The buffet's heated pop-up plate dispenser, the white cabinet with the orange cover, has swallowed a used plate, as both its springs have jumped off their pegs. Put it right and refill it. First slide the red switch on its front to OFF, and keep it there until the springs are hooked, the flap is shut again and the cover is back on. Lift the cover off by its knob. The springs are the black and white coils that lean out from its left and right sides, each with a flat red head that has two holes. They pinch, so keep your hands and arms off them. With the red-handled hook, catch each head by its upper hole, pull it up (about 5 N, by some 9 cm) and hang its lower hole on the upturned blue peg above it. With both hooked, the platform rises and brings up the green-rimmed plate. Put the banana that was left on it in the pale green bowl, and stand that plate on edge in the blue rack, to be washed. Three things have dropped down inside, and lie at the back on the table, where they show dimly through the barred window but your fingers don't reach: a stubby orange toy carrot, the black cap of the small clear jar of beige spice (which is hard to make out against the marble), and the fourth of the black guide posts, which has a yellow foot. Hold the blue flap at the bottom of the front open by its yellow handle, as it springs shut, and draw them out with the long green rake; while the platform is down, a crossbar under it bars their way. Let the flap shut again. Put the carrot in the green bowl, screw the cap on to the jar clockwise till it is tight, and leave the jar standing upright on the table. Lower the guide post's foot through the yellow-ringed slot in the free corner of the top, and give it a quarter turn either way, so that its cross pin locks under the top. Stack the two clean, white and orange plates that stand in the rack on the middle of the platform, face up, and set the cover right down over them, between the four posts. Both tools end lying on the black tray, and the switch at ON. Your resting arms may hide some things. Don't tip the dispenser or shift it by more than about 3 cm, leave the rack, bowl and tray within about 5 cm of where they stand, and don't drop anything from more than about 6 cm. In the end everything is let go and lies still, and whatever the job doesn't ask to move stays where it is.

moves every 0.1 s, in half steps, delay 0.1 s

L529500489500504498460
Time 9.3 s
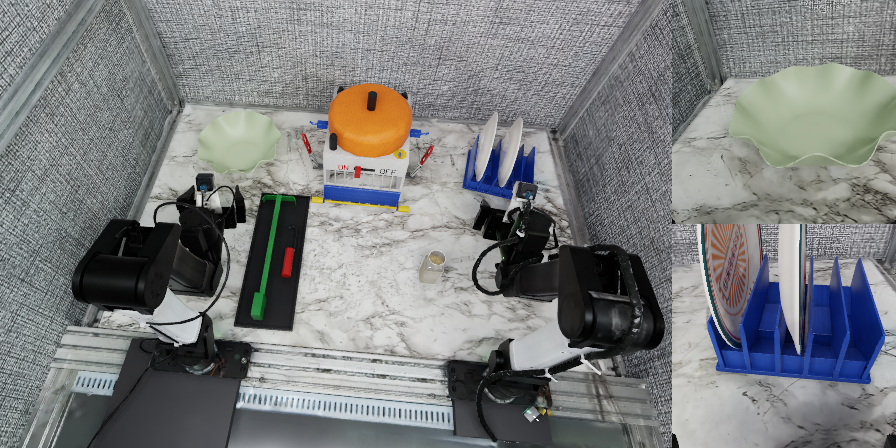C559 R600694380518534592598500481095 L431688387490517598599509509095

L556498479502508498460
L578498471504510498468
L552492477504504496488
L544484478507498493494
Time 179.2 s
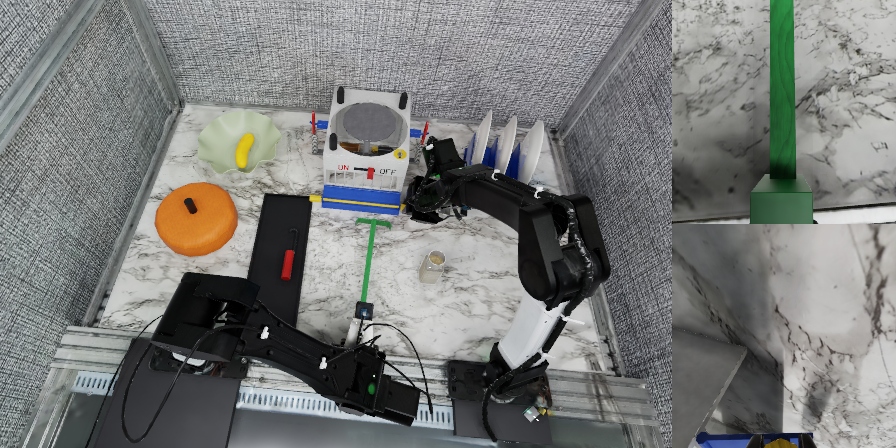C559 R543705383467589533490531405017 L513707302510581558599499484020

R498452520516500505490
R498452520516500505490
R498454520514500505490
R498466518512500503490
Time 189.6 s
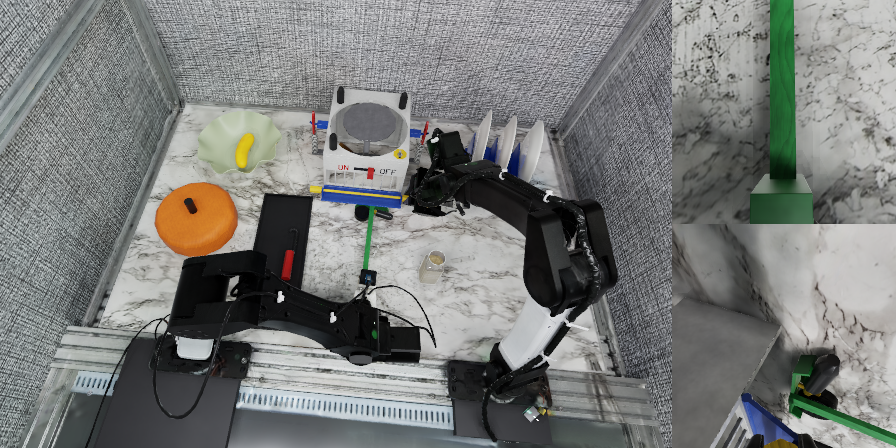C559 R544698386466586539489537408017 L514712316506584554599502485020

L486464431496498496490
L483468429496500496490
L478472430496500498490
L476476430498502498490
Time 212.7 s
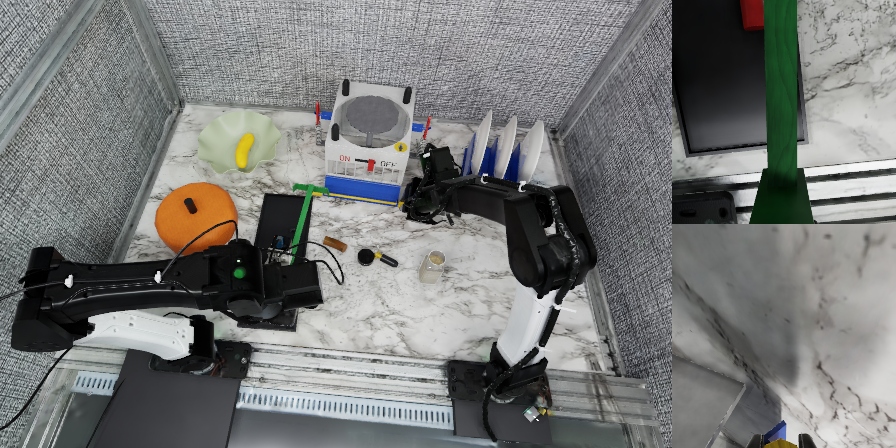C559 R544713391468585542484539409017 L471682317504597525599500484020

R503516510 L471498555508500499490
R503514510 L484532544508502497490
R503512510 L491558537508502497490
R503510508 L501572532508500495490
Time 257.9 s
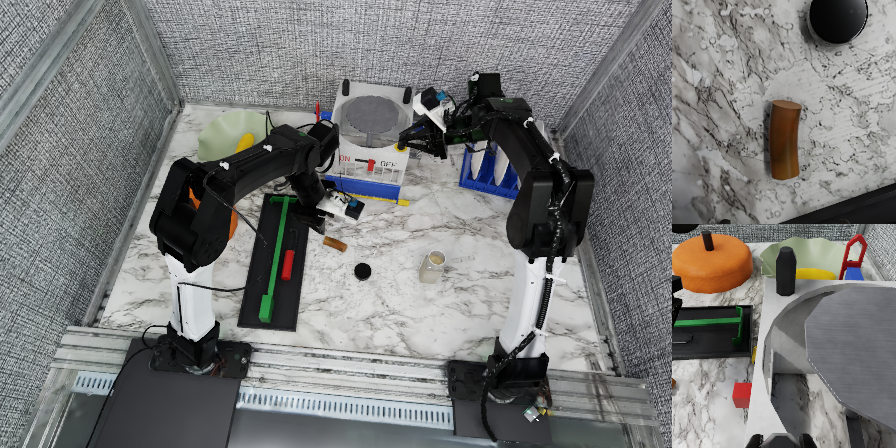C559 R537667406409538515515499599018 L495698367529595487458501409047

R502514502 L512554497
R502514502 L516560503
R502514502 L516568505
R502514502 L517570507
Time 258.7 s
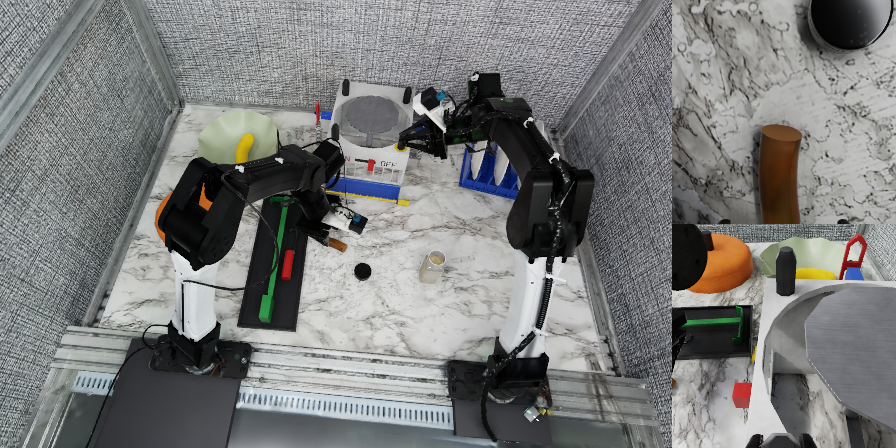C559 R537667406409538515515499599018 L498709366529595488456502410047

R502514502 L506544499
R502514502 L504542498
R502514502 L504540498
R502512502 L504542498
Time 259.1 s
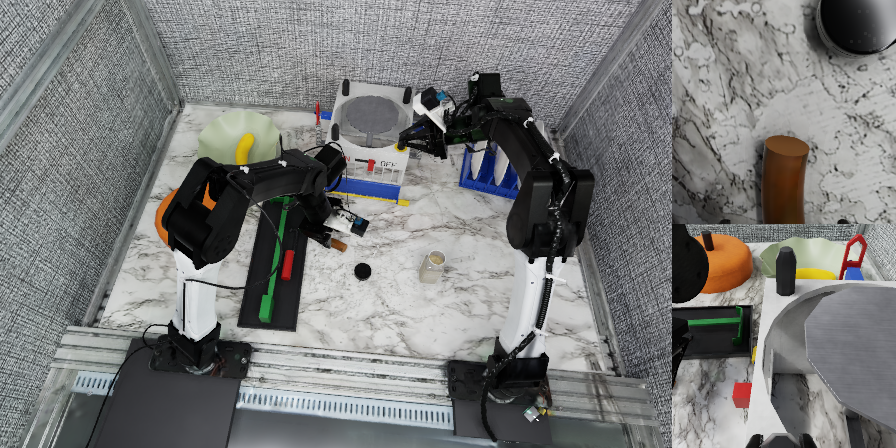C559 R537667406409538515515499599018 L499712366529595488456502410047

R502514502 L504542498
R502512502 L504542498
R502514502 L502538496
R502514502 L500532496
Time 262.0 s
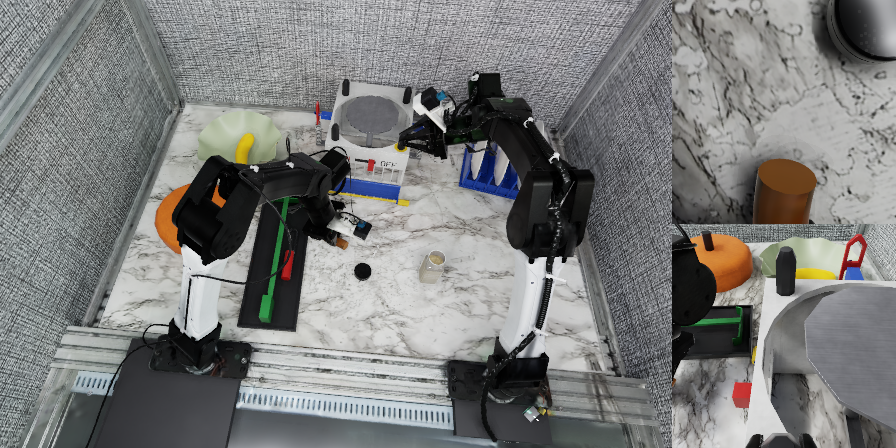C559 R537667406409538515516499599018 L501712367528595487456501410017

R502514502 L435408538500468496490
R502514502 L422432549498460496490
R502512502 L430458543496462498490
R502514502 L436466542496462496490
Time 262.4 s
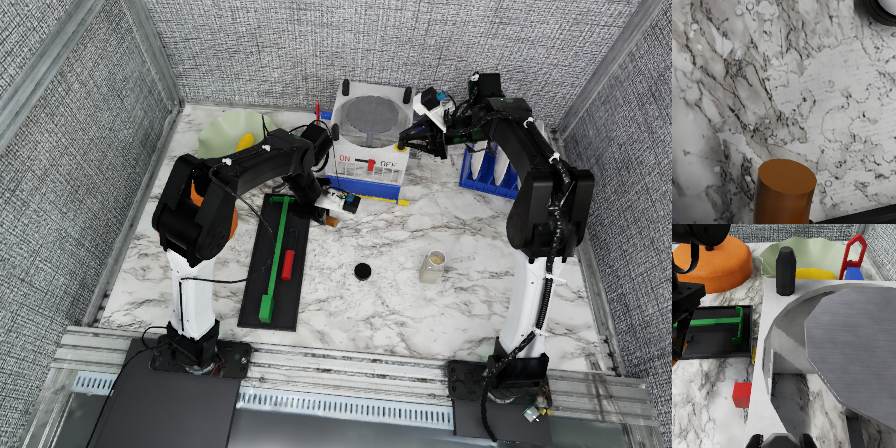C559 R537667406409538515516499599018 L491703376531595493471503404017

R502514502 L440460546499462494490
R502514502 L444458547501462494490
R502514502 L440456552501460494490
R502514502 L441454554503460494490
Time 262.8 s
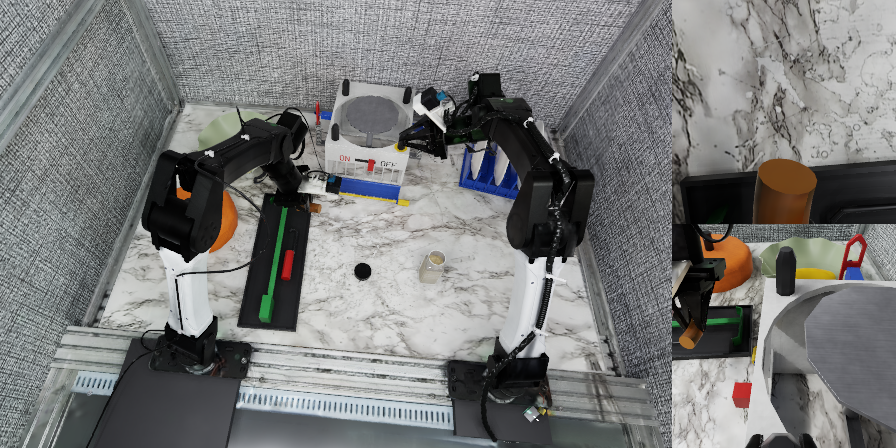C559 R537667406409538515516499599018 L481701383533594498488502401017

R502514502 L444456551503462494490
R502514502 L440460552501460494490
R502514502 L438462552499460492490
R502514502 L442466549499462492490
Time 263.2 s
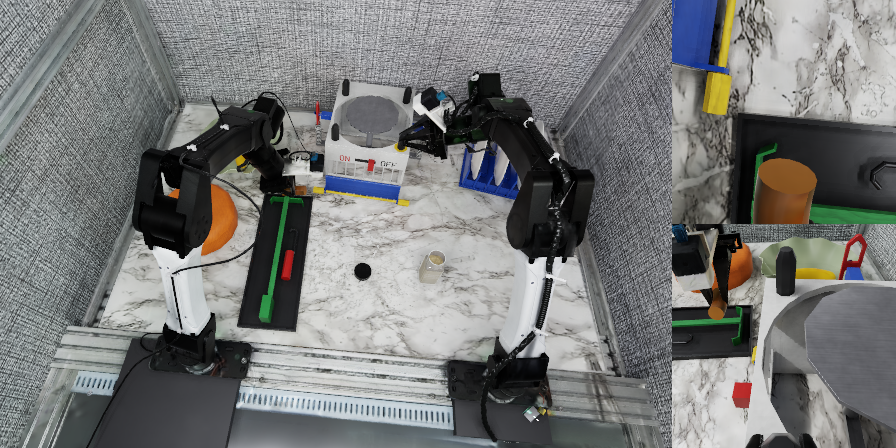C559 R537667406409538515516499599018 L472696393535593507506505400017

R502514502 L440472550497460492490
R502514502 L438480550495460494490
R502514502 L444486547493462495490
R502514502 L440484550495460494490
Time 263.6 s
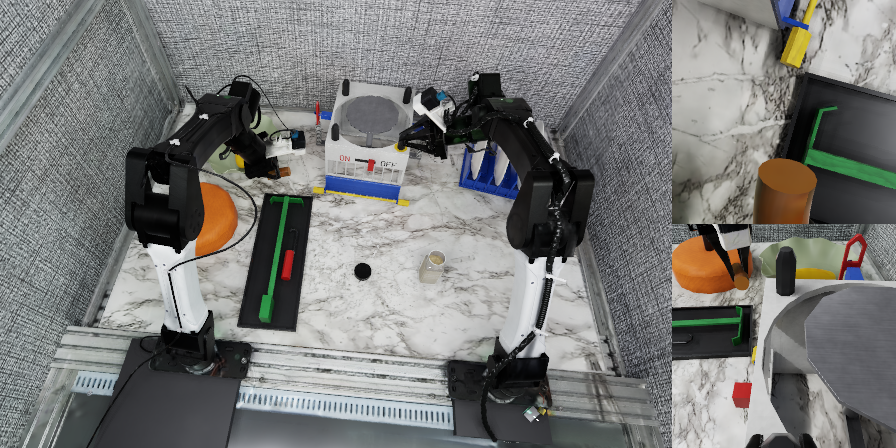C559 R537667406409538515516499599018 L463692402536592514524506403017

R502514502 L438482550495458492490
R502514502 L440482548495460492490
R502514502 L438480550497460492490
R502514502 L436482552495458492490
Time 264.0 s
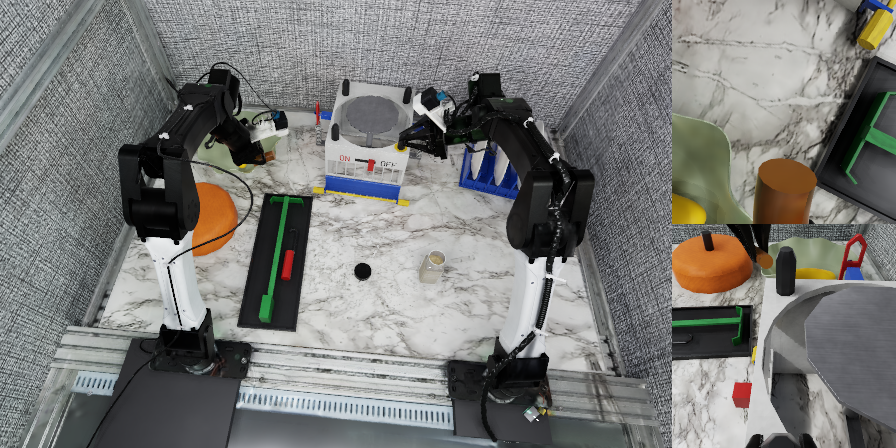C559 R537667406409538515516499599017 L453689411535591521542505409017

R502514502 L442482547495460492490
R502514502 L438482550495458492490
R502512502 L436482548495458492490
R502514502 L438484546495460494490
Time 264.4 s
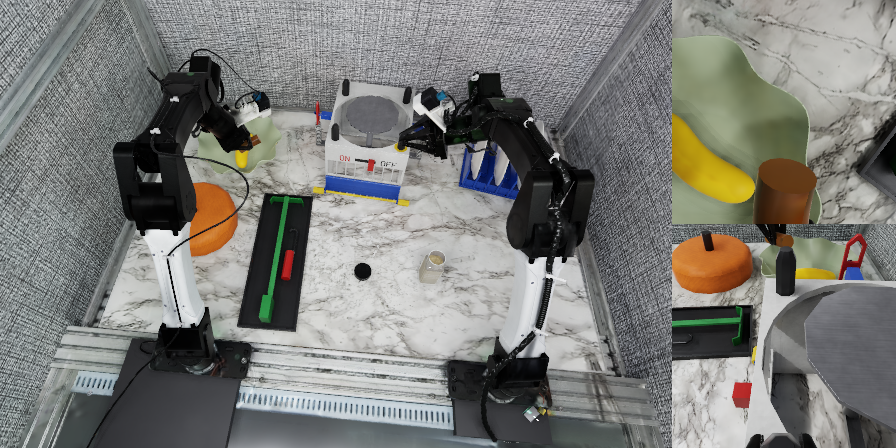C559 R537667406409538515516499599017 L444686420533590528557504418017

R502514502 L436484546495460494490
R502512502 L439488540495462494490
R502512502 L445490535495464494490
R502514502 L450492527494468497490
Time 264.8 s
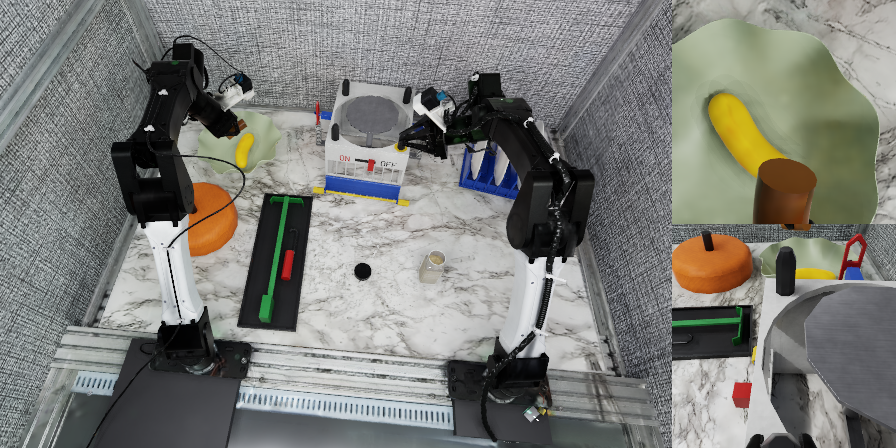C559 R537667406409538515516499599017 L436683428531589534570503429017

R502512502 L460504522494472499490
R502512502 L467516515494476499490
R502514502 L470524507494480501490
R502512502 L471524509496482500490
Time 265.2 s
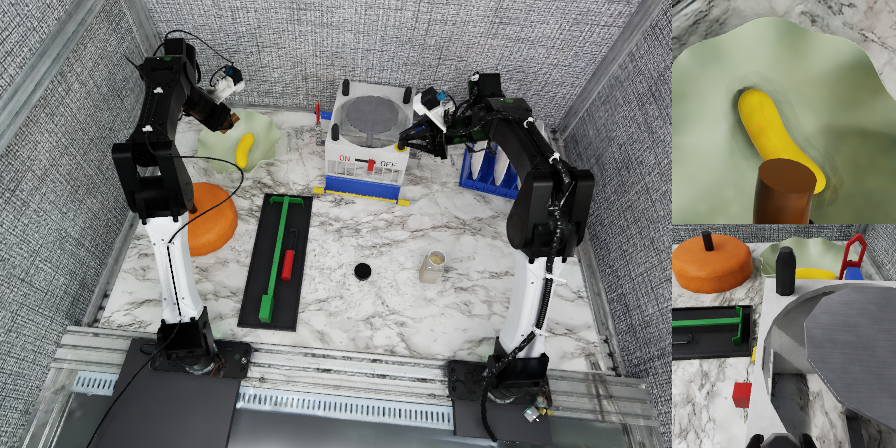C559 R537667406409538515516499599017 L433684431530589535576500435017

R502512502 L469524511498484502490
R502512502 L469526513498484502490
R502512502 L471528515498486502490
R502512502 L471528515498486502490
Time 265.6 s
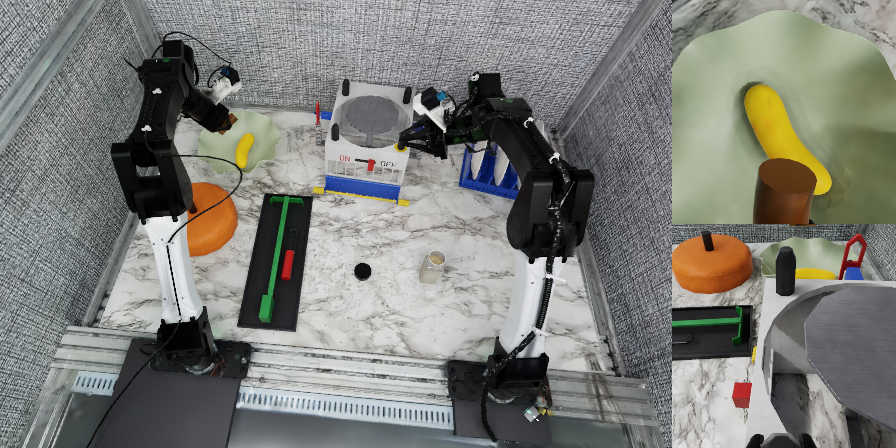C559 R537667406409538515516499599017 L431685432529588536578500438017

R502512502 L475522512498488502490
R502512502 L477514510500488504490
R502512502 L479508508500490504490
R502512502 L481506508500490504490
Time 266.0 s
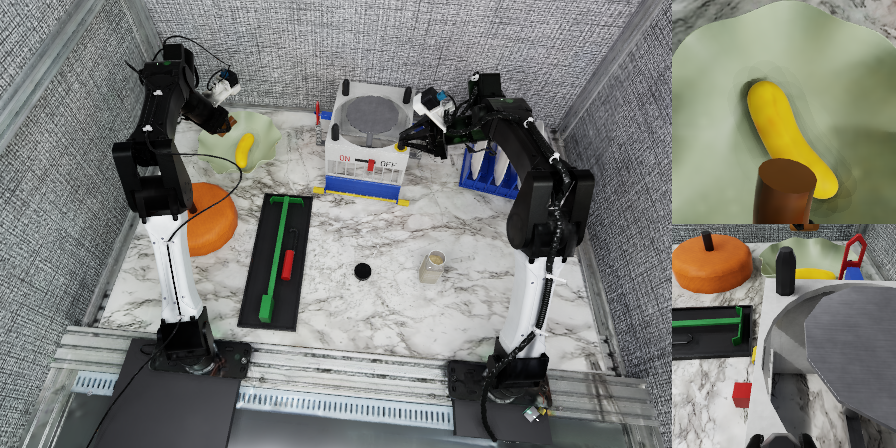C559 R537667406409538515516499599017 L430687433529589536579499439017

R502512502 L480506506500490504490
R502512502 L480506506500490504490
R502512502 L482506506500492504490
R502512502 L488506501
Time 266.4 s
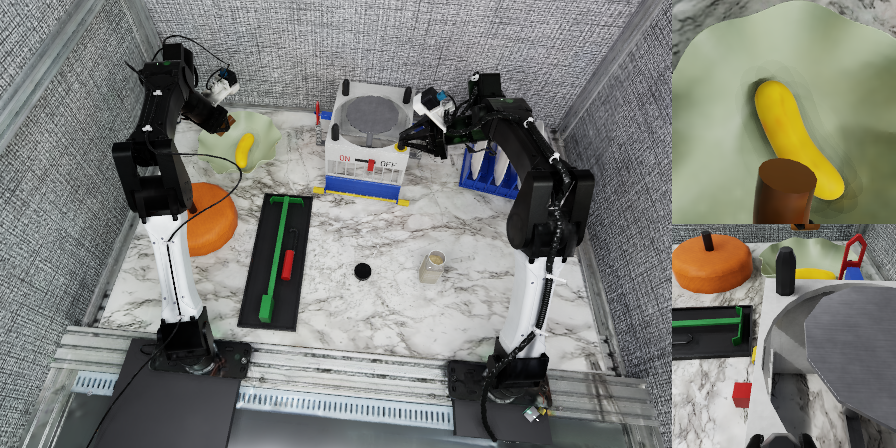C559 R537667406409538515516499599017 L429687434527589537581500441017

R502512502 L494504501
R502512502
R502512502
R502512502
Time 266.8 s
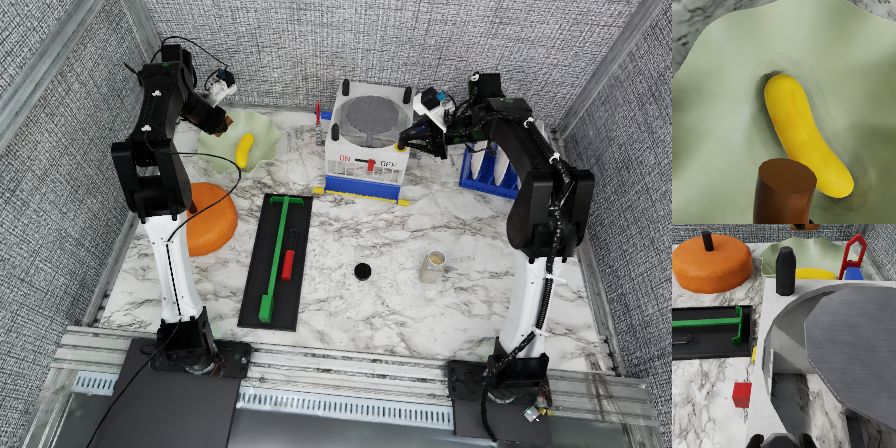C559 R537667406409538515516499599017 L428688434526589537582500442017

R502512502
R502512502
R502512502
R502512502498516498490 L502516500
R502512502498532498490 L502532500
R503512506496546498490 L502548500
R503512508488556497490 L500542504
R503512508484560501490 L501534510508502499490
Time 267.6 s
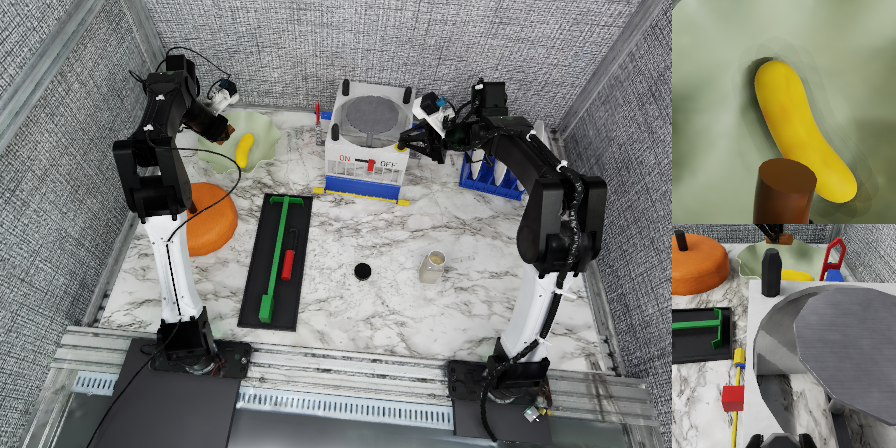C559 R537667406413537532531492595017 L428697432526591534582498442017

R503512508482560504490 L501530512510502501490
R503512506482560506490 L501532512508502499490
R503512506484560505490 L499526512508502501490
R502512504486560505490 L499522514510502501490
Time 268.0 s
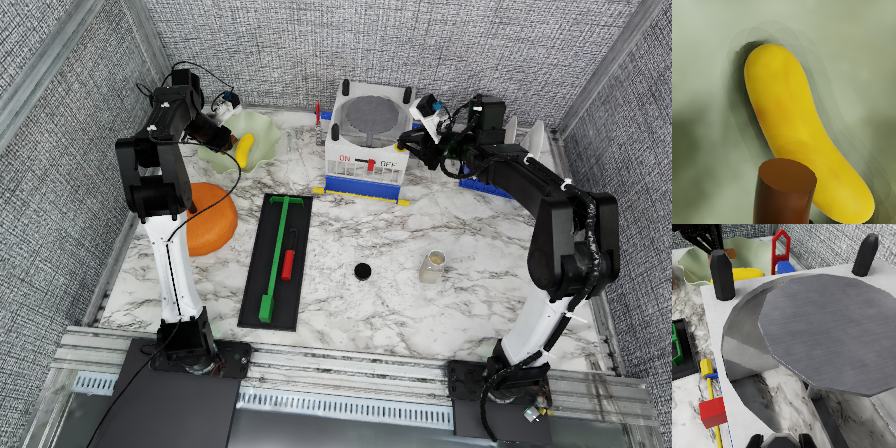C559 R537667406425537555557495582017 L428704433526590535582499442017

R502512502488560505490 L501528508506502499490
R500512502488542503490 L501520506
R500512500490542503490 L501514508
R498514498490542503490 L501520506
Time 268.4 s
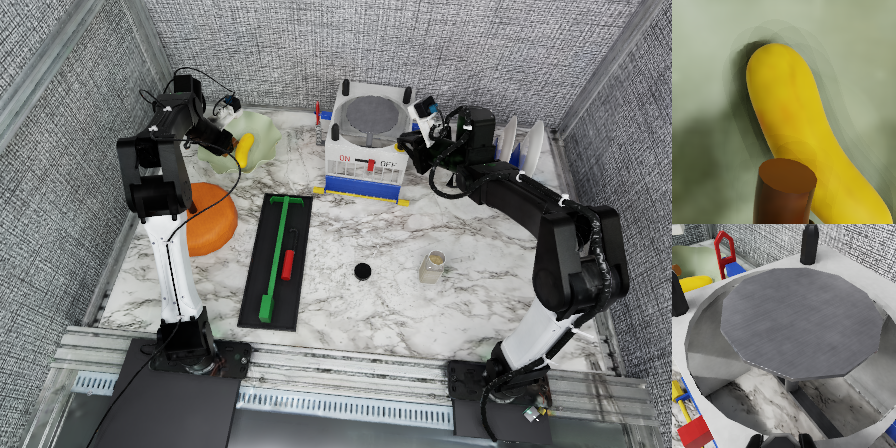C559 R537667407440538571576499565017 L428707434526589537582500442017

R498514496492536501490 L502522502
R498514496492534501490 L502526498
R498514496492534501490 L502526498
R498514496494534501490 L502526498
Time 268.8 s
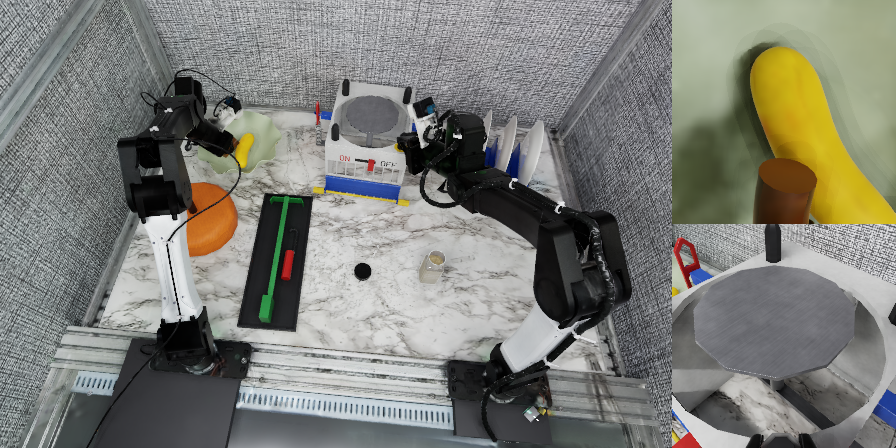C559 R538667407454538580587500550017 L428709434526589537582501442017

R495514494494540501490 L502520498
R495514494494546501490 L502516498
R495516494494552501490 L502512498
R495514494494554501490 L502510498
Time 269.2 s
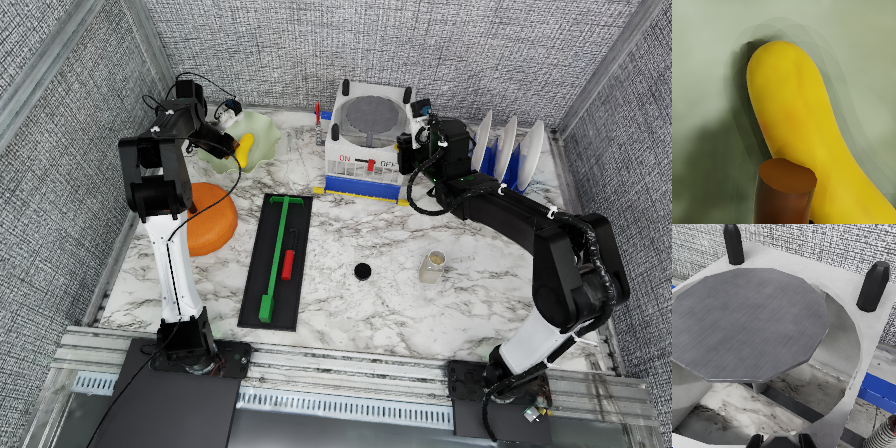C559 R538667407473538589596500529017 L428710434526589538582501442017

R496516496494554501490 L502510498
R494516497492554501490 L502510496
R493516495492554501490 L502510496
R493516495492554501490 L502508498
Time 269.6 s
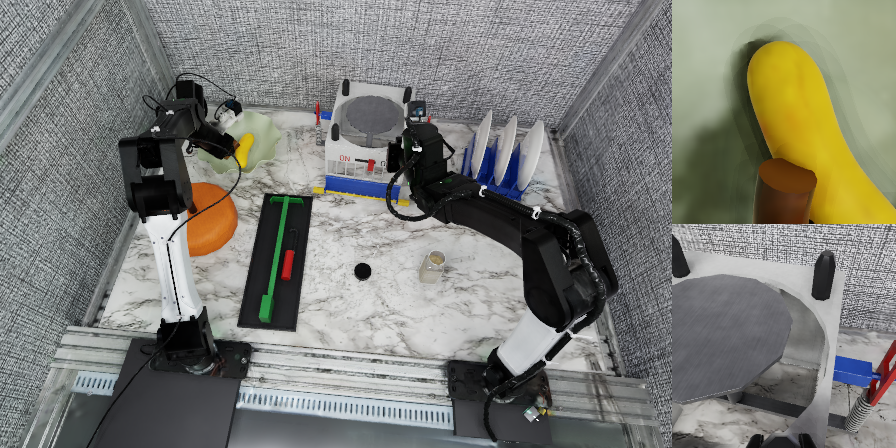C559 R538667407500538593600501500017 L428711434526589538582501442017

R491516495494538501490 L502506498
R491516493494520501490 L502504498
R489516493494506501490 L502502498
R488516495494500499490
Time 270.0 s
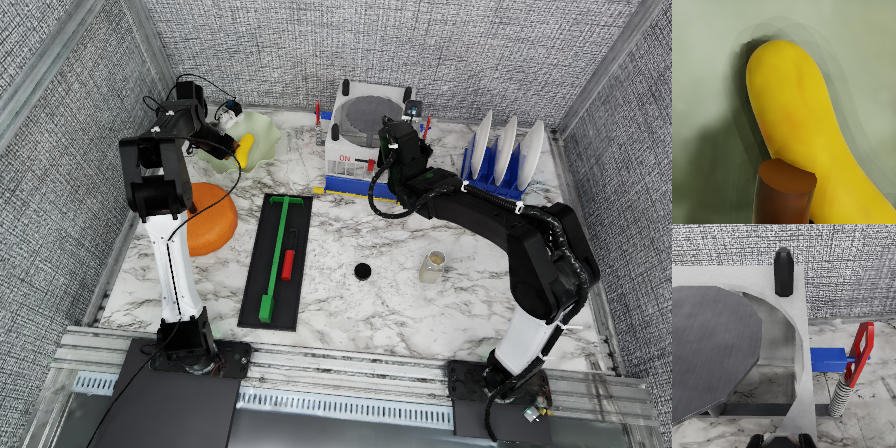C559 R539667407514538591599503483017 L428711434526589537582500442017

R488516495494498497490
R486516495493498495490
R488516495493496495490
R488514497494496497490
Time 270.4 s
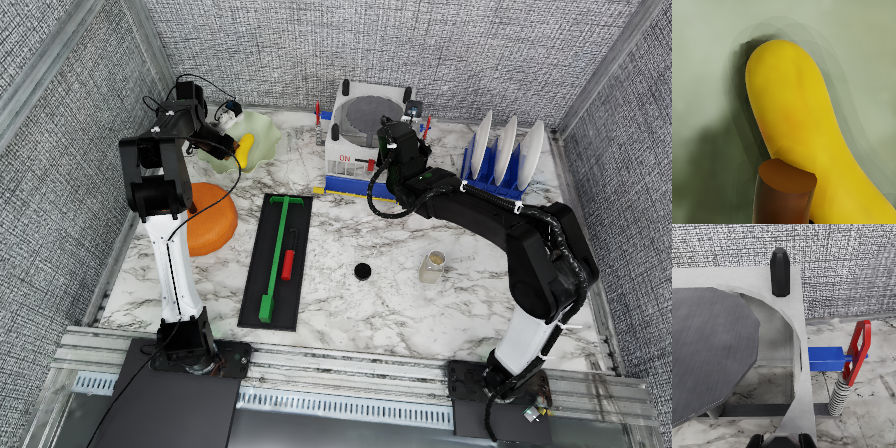C559 R539667407516538591598502482017 L428712434526589537582500442017

R488514497494494499490
R488512497496494500490
R488512497496494500490
R488512497496494500490
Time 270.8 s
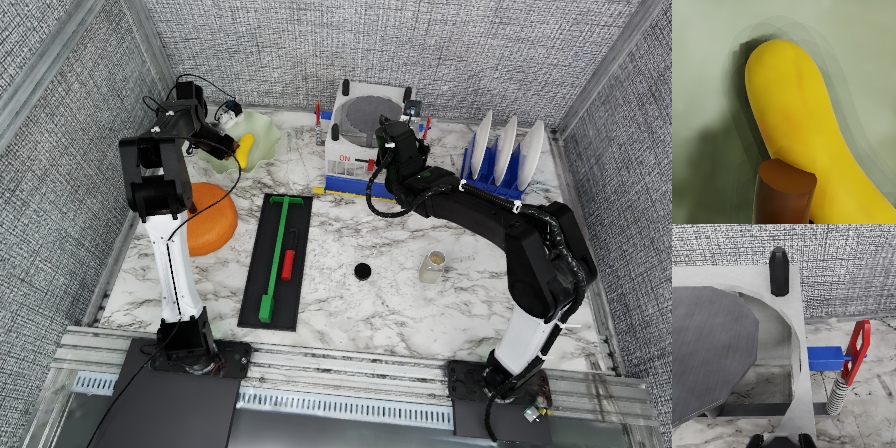C559 R539667407517538591598501482017 L428712434526589537581500442017

R490512497496494500490
R490512497496494500490
R490512497496494500490
R490512497496496500490
R490512497
R492512497
R494512499
R494510499
R496510498
R496510498
R496510498
R496510498
R496510498
R496510498
R496510498
R496510498
R496510498496496500520 L500500500500500500516
R496510498496496500520 L500500500500500500516
R496508498498498500516 L500500500500500500514
R493474509511498507500
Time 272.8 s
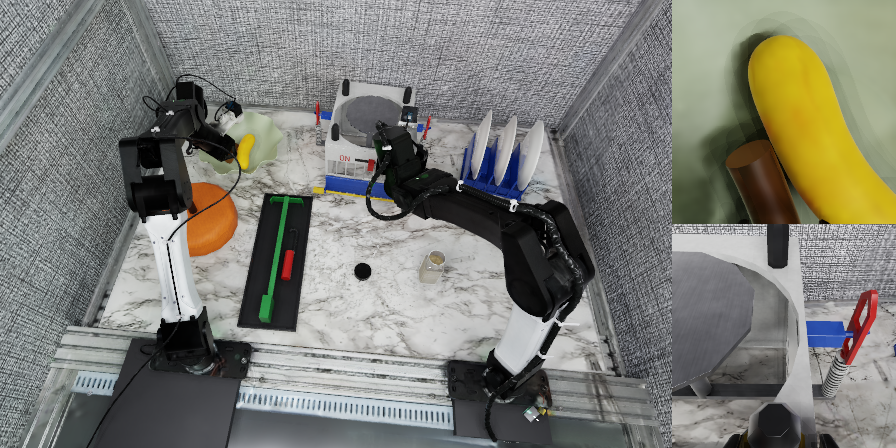C559 R539672406517543589598497482036 L428712433527589536581499442031

R493476507509498505500
R493476507509498505500
R493476507509498505500
R493478507509498505500
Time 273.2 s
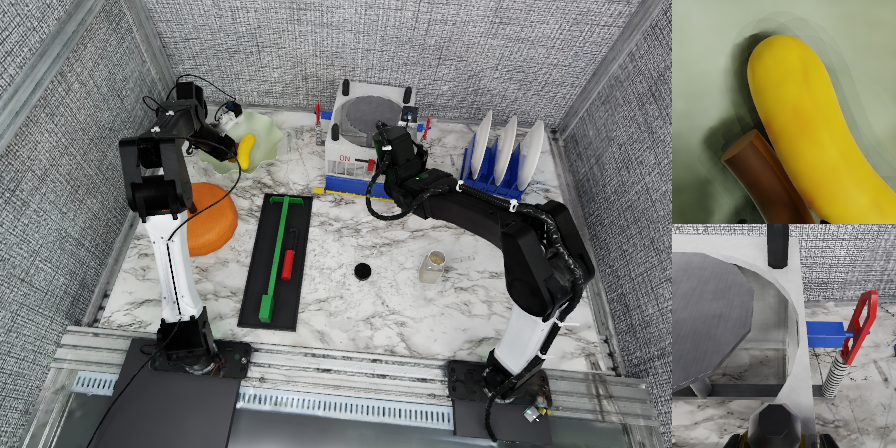C559 R539672406517543589598498482036 L428712433527589536581499442032

R493466487509500505500 L498470500
R491454465508500503500 L496440496
R494448454506502503500 L495424494
R498438438507502509500 L493406493
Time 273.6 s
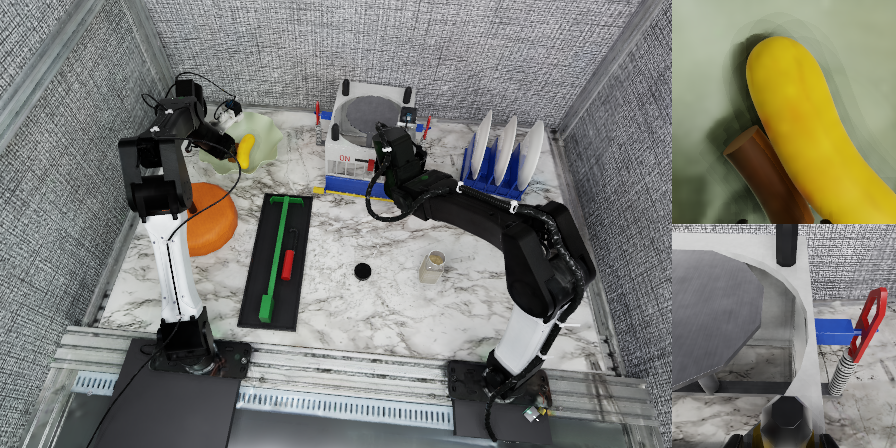C559 R537672403514544589599498486036 L428709433527590535581499442032

R508428433507504515500 L491392489
R517422442512506519500 L491388489506498501500
R526422455515504531500 L508388473508498501500
R531436467514502541500 L526394453508500501500
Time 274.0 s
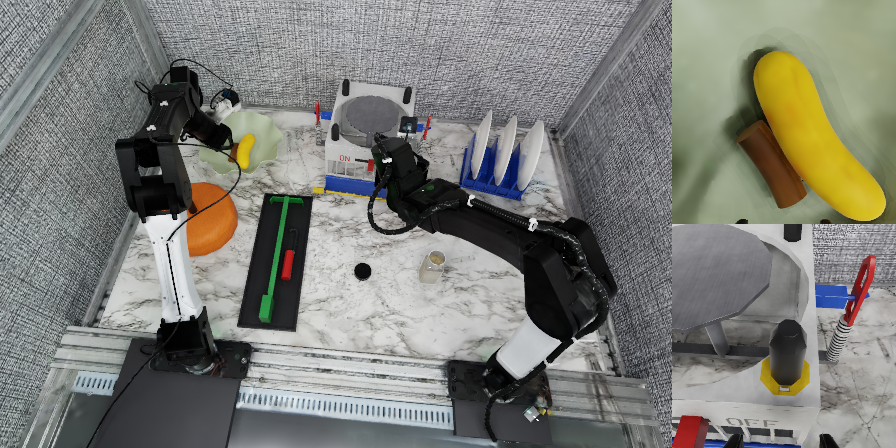C559 R537668393510546588599501488036 L428700432527590534581498442032

R530448475512502541500 L531406449506500501500
R527446485512502545500 L545428444506500501500
R525442488514500547500 L557452443504500504500
R525442486515498549500 L562472434
